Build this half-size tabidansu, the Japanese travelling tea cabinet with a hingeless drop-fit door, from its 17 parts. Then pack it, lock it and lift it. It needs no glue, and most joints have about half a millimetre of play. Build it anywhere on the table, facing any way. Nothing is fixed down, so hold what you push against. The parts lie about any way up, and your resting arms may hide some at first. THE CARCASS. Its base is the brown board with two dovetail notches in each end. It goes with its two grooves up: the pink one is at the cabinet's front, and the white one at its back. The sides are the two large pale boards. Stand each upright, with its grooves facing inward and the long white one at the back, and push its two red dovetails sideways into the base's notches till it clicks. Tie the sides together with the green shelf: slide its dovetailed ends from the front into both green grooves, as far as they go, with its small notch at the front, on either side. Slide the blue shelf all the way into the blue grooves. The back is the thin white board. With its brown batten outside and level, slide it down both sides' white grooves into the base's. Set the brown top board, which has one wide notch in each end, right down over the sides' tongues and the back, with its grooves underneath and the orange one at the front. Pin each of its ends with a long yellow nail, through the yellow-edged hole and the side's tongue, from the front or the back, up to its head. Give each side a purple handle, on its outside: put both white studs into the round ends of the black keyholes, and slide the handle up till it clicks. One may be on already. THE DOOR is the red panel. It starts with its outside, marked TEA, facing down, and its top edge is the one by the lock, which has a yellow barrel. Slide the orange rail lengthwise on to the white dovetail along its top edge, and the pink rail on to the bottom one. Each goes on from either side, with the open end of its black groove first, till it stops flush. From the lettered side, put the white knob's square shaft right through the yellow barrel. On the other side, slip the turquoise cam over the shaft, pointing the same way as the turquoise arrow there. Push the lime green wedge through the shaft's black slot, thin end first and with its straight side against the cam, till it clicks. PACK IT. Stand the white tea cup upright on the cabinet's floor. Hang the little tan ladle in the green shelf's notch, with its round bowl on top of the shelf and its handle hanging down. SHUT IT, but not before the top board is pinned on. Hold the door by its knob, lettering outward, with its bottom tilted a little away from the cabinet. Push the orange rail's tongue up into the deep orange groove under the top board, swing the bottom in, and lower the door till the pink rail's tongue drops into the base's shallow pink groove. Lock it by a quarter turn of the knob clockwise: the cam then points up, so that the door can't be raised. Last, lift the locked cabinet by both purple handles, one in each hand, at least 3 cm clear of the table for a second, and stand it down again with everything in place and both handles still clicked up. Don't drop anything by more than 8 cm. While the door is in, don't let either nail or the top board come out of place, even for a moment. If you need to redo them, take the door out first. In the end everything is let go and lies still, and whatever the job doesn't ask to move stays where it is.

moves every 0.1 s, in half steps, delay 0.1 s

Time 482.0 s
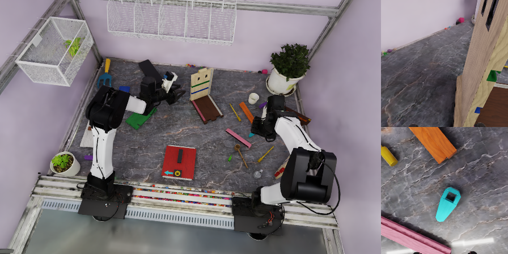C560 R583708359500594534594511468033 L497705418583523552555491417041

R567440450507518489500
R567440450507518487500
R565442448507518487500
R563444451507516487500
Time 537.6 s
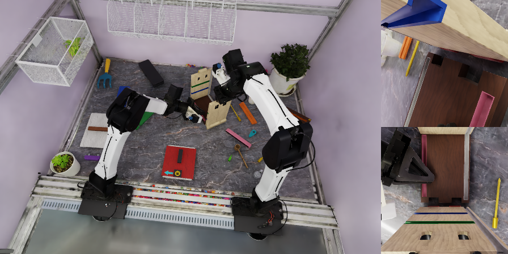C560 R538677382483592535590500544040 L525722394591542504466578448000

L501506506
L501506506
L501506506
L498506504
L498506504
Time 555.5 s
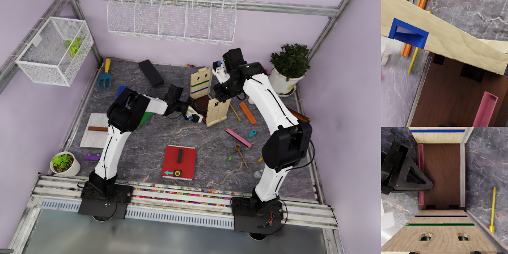C560 R538676385483590539590498543040 L525722396591542506467579449000

hold
hold
hold
hold
R500498500
R500498498500498502490
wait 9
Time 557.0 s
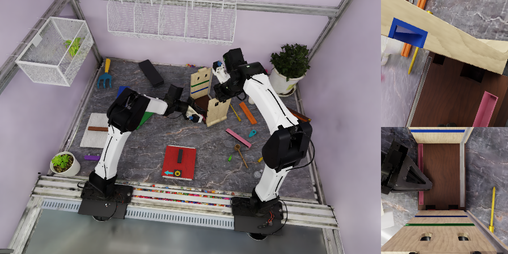C560 R538676385483590539590498544040 L525722396591542506467579449000

hold
R498496502
R497496506
R497496506
R497498506
R497500506
R495500507
R495500507
R493498507
R493496507
R493494509
R493496511
R491498513
R491502513
R492502515
R492504515
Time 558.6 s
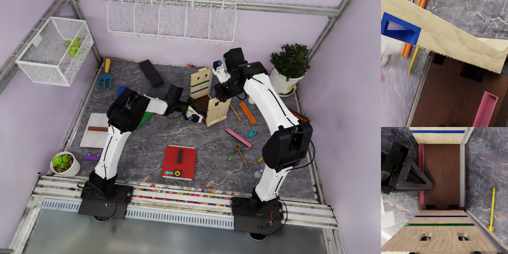C560 R538676385483590539590498544040 L525722396591542506467579449000

R492504515
R492504515
R492504515
R491504513
R493504513
R495504511
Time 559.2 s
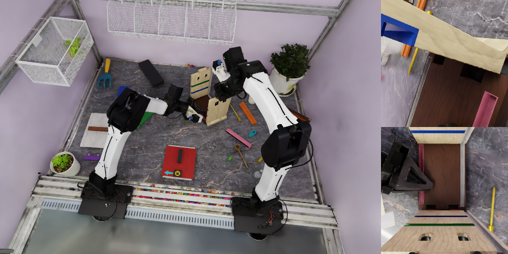C560 R538676386483591538590499544040 L525722396591542506467579449000

R497502510
R497498508
R497498508
R497498508
R497498508
R499498508
R499498508
R499498508
R497498506
R497496506
R497498506
R499498508
R499498508
R497498506
R497498506
R499498506
R499498506
R499498506
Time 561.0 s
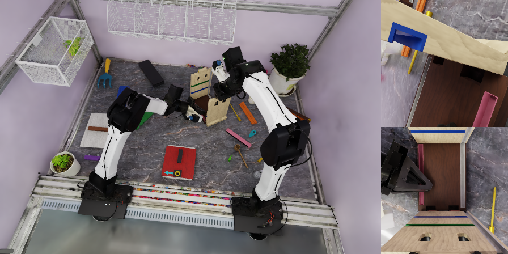C560 R538676386483591538590499544040 L525722396591542506467579449000

R498498504
R498498504
hold
hold
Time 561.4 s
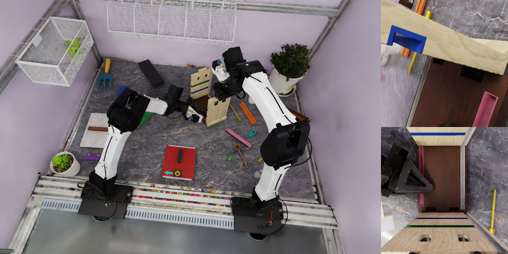C560 R538676387482591538590499544040 L525722396591542506467579449000

hold
R505500493
R509500489
R510500483502500498490
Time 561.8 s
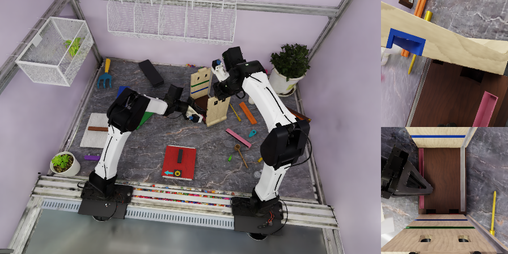C560 R537676388482590540590499544040 L525722396591542506467579449000

R513500472
R514500466500500498490
R516500464
R514500466
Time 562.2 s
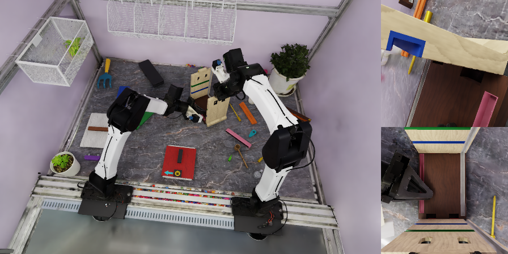C560 R537676388480588543590499544040 L525722396591542506467579449000

R511500471494500497490
R511500473492500497490
R509500475492500497490
R509500475492500497490
R509500477492500497490
R508500479492500497490
R508500479492500497490
R508500479492500497490
R508500479492500497490
R508500479492500497490
R508500479492500497490
R508500479494500497490
R508500479494500497490
R506500481494500497490
R506500481494500497490
R506502481494500497490
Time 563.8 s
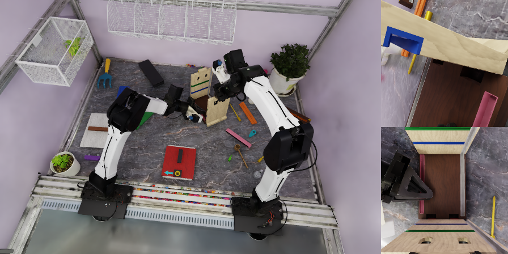C560 R537676387480588544590499544040 L525722396591542506467579449000

R508506481494500497490
R506506481492500497490
R506506483494500497490
R504504485
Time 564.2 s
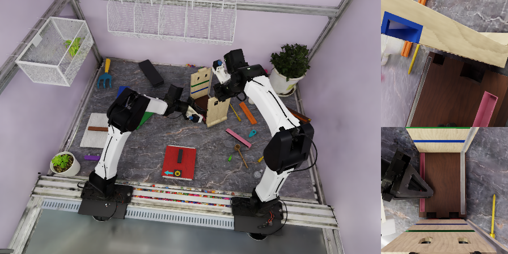C560 R537676386480588543590499544040 L525722396591542506467579449000

R503502492
R504502496
R502504498
R500506500
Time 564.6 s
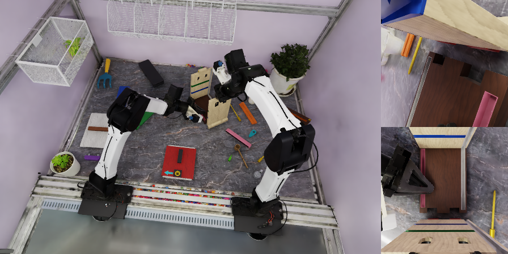C560 R538675385481589542590499544040 L525722396591542506467579449000

R500508500
R500508500
R500506500
R500506500
R500506500
R500506500
R500504502
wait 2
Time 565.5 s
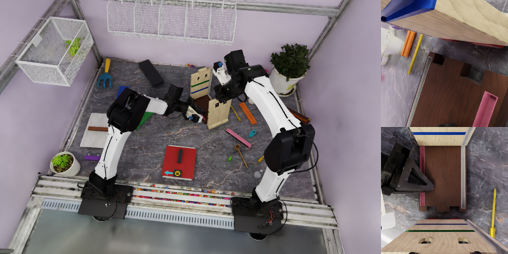C560 R538676385481589541590499544040 L525722396591542506467579449000

hold
R504500496504500504490
R507502489511500505490
R506498485513500507490
R507498487513500507490
R500498502509500505490
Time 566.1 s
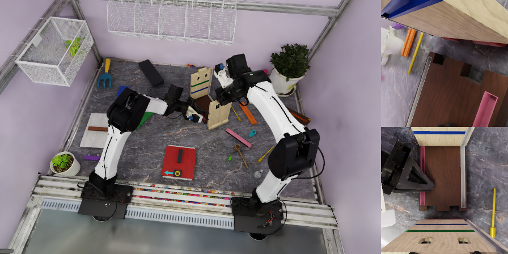C560 R539676382480587545590498544040 L525722396591542506467579449000

R495498513506500503490
R492498521
R493498523
R491498525
R491498525
R491498525
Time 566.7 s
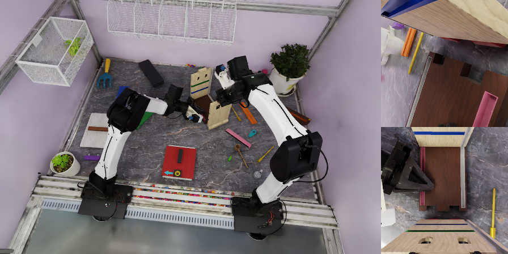C560 R539676382479586546590498544040 L525722396591542506467579449000

R491498523
R491498525
R491498523
R492498521
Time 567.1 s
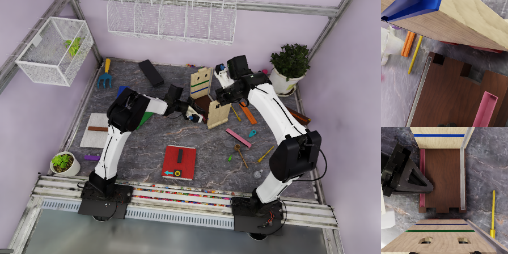C560 R539676383479586547590498544040 L525722396591542506467579449000

R492498519
R494498519
R492498519
R494498515
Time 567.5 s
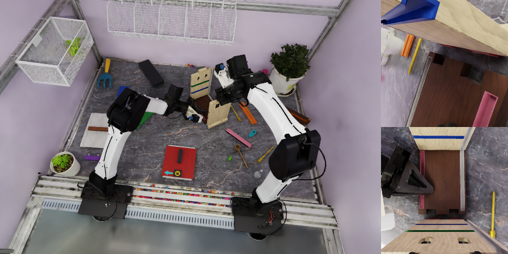C560 R539676384479586547590498544040 L525722396591542506467579449000

R495498511
R499500506
hold
hold
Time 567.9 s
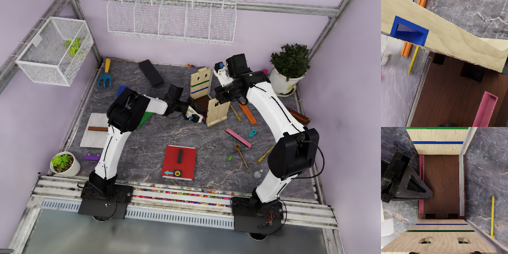C560 R538676385479585548590498544040 L525722396591542506467579449000

hold
hold
R498500498
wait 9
R498498498500500502490
R498498498
R498498498
R498498498
R498498498
hold
hold
hold
hold
hold
R498498502
R496498504
R497498506
R499496508
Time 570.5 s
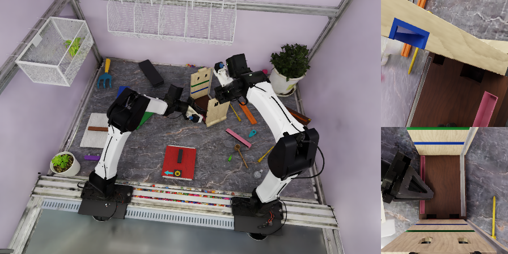C560 R538676385478585548590499543040 L525722396591542506467579449000

R499496510
R499498510
R497500510
R497502510
R495500513
R493498513
R494498515
R498498516
R498498514
R498498514
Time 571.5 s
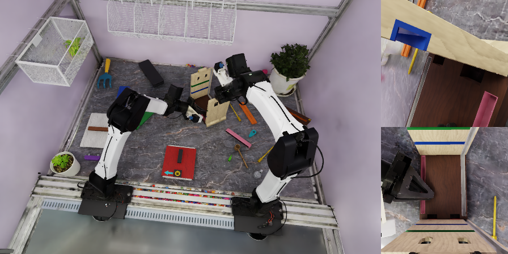C560 R538676386478585547590499543040 L525722396591542506467579449000

R498498514
R498498514
R497498512
R497496512
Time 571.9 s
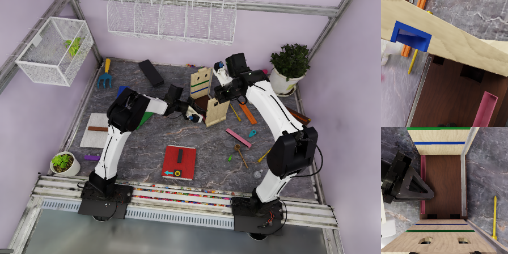C560 R537676386478586547590499543040 L525722396591542506467579449000

R499496510
R499498510
R499498510
R499496510
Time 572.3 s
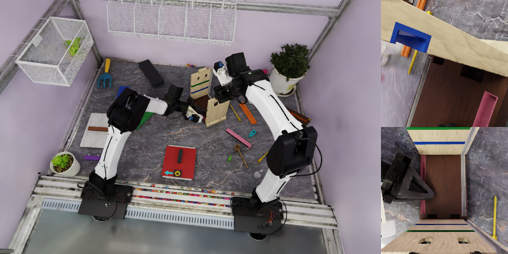C560 R537676386478586546590499543040 L525722396591542506467579449000

R499496510
R499498510
R497496508
R499498508
R499496508
R499498508
R499498508
R500500500500500500490
R500500500
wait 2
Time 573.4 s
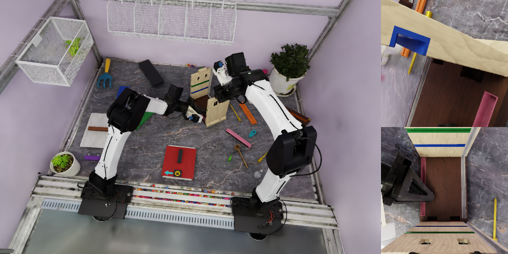C560 R537676387478585547590499543040 L525722396591542506467579449000

hold
R502500496
R504500496
R503500494
R505500489
R508500483500500500490
R510498479502500502490
R511498475
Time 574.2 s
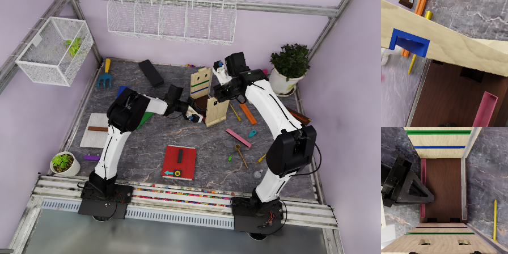C560 R537676387478585548590499544040 L525722396591542506467579449000

R511498471504498502490
R510496467504498504490
R507496471
R505496477
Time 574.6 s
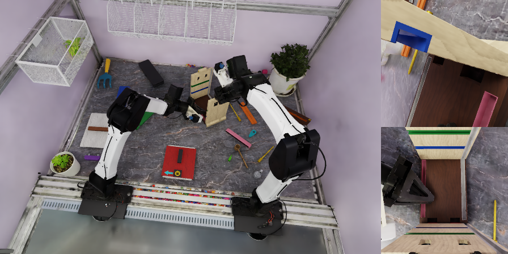C560 R537676386477583550590499544040 L525722396591542506467579449000

R504496481
R504496483
R502496486
R502496486
R501496488
R501496488
R501496488
R501496488
R501496488
R501498488
R501496488
R501496490
R501498490
R501498490
R501498490
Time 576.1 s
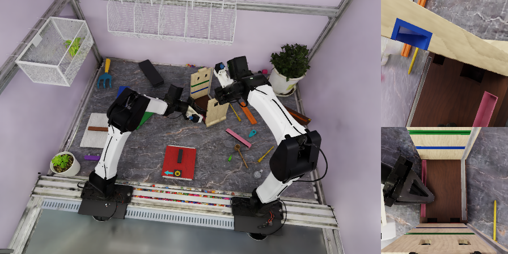C560 R537676385476583551590499544040 L525722396591542506467579449000

R501498490
R501502492
R503502492
R501502492
R501502492
R501502492
R503502494
R503502494
R501502494
R501502494
R501502494
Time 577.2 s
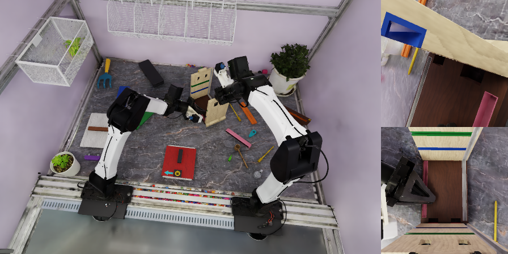C560 R537675385475582551590500544040 L525722395591542505467579449000

R502506498
R502512500
R502514502
R502514502
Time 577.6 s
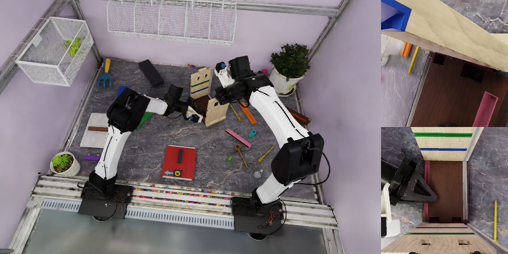C560 R537674384474582551589500545040 L525722395591542505467579449000

R502512504
R502512504
R500512504
R500514504
R503516506498504496490
R503514506
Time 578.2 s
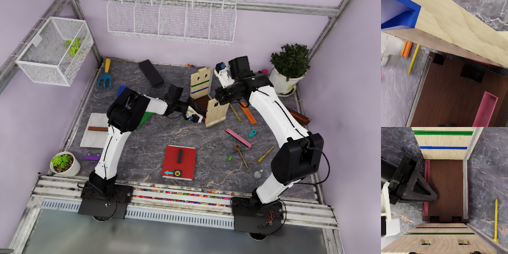C560 R537675384475583551589500545040 L525722395591542505467579449000

R502510504
R502508504
R502506504
R502506504
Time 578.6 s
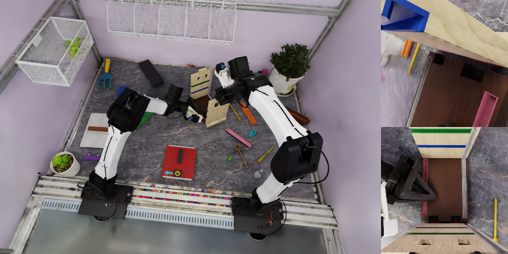C560 R538675384476583550590500544040 L525722395591542505467579449000

R500506504
R500504502
hold
hold
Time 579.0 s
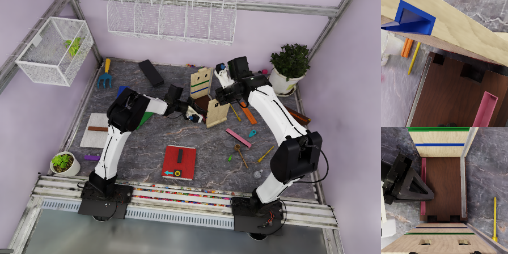C560 R538676384477583550590499543040 L525722395591542505467579449000

hold
R500498498502498502490
R498494496
R498494498
R498494500
R498496500
R498494502
R498494502
R498496500
R498494500
R498494502
R498494502
R498494502
R498496500
R498496502
R498496500
R500496498
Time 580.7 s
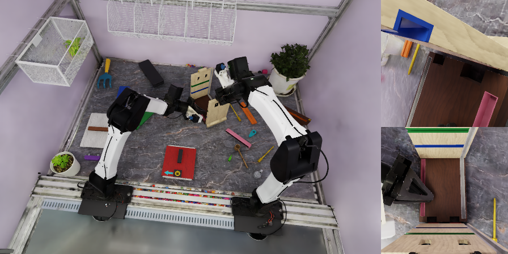C560 R538676385477583551590499543040 L525722395591542505467579449000

R500498496
R500498496
R500498496
R500498496
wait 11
